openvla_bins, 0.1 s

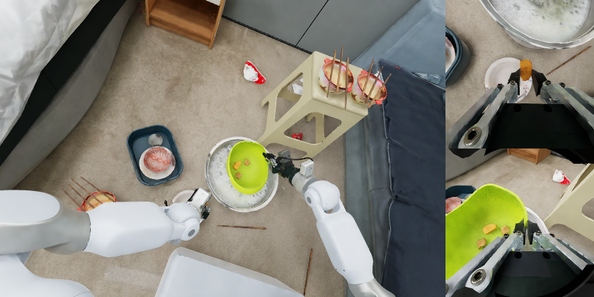R 180 24 932, -49 -44 75, 87 -32 38, 9. L -79 227 888, 12 10 99, 83 54 -16, 24. Camera 1025, 26 -36 -90

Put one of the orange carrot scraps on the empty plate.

128 128 128 128 128 128 0 121 134 139 128 128 128 42
